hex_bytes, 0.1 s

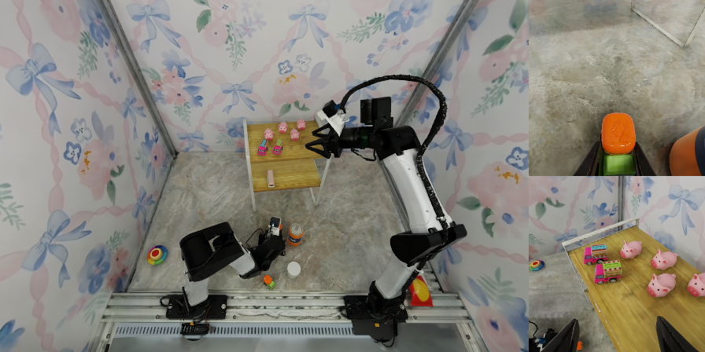R 152 461 519, -82 41 40, 44 1 90, 65. L 53 853 394, 33 45 83, 94 -8 -33, 25. Camera 878, 0 78 63, 100 0 0

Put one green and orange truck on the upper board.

80080080080080080049F85382279B7CB8317DFFFF
